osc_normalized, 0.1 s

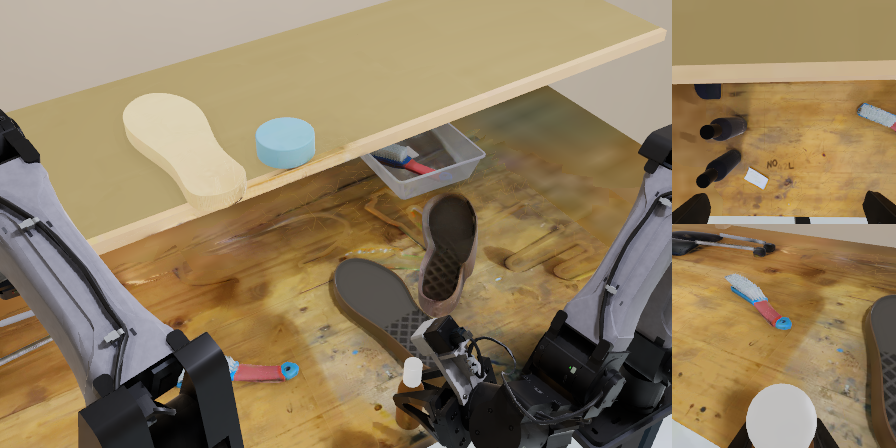R 105 -23 98, 85 37 -38, 40 -92 0, 32. L 272 360 310, 44 1 -90, 1 -100 -1, 92. Camera -364 356 854, 66 -39 -64, -51 -86 0

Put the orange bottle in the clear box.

[0.015, -0.005, 0.005, -0.001, 0.005, 0.007, 0.46, 0.000, 0.000, 0.000, 0.000, 0.000, 0.000, -1.00]
